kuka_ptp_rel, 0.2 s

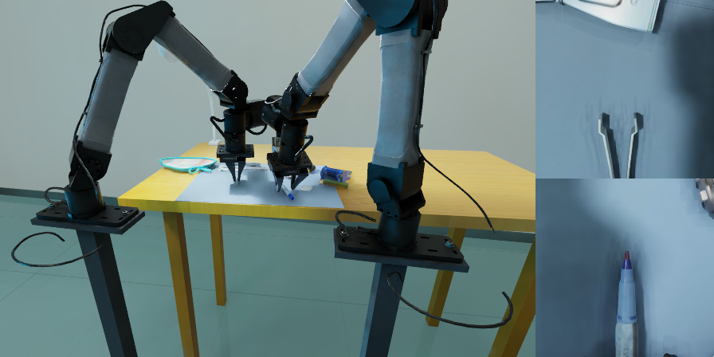R joints 47 95 47 -23 8 20, 235 -85 18, 31 14 -94, 43 -90 1, 39. L joints -44 115 76 -47 -7 -59, 286 64 14, 14 5 -99, 25 -97 -1, 9. Camera -464 -164 307, 92 17 -36, 18 -98 0

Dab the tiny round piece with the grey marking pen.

R: PTP_REL {A1 0.22, A2 -0.14, A3 0.05, A4 -0.08, A5 0.19, A6 -0.20}
R: GRIP(37.7)
L: GRIP(8.4)
